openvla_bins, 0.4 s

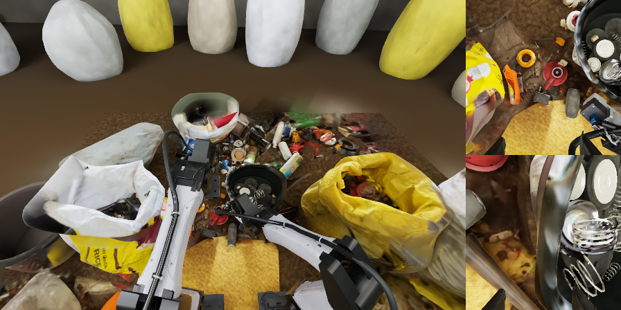R 77 250 813, 7 18 98, 49 -86 12, 51. L -93 116 669, -4 30 95, 100 -3 5, 59. Camera 849, 3 -70 -71

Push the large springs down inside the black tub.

159 132 94 129 127 128 222 128 128 128 128 128 128 249
